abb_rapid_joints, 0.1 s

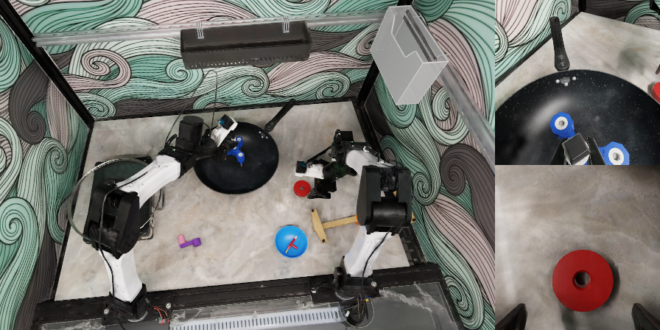R joints -8 108 67 -48 -30 -87, 336 -268 47, 9 49 -87, 98 -19 -1, 84. L joints -27 113 82 -2 27 18, 454 -13 172, 45 -74 -49, -86 -51 -2, 14. Camera -116 -31 968, 52 -2 -86, -9 -100 -3
T_ROB_R: MoveAbsJ [-7.5,107.7,66.5,-47.9,-29.6,-86.7], vmax, fine, tool0;
T_ROB_R: g_MoveTo 84.3;
T_ROB_L: MoveAbsJ [-27.3,113.0,81.7,-2.2,27.1,18.1], vmax, fine, tool0;
T_ROB_L: g_MoveTo 13.7;

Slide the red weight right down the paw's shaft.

T_ROB_R: MoveAbsJ [-6.5,107.8,62.4,-40.3,-30.4,-81.3], vmax, fine, tool0;
T_ROB_R: g_MoveTo 84.5;
T_ROB_L: MoveAbsJ [-27.2,115.7,79.3,2.1,27.3,18.0], vmax, fine, tool0;
T_ROB_L: g_MoveTo 0.0;
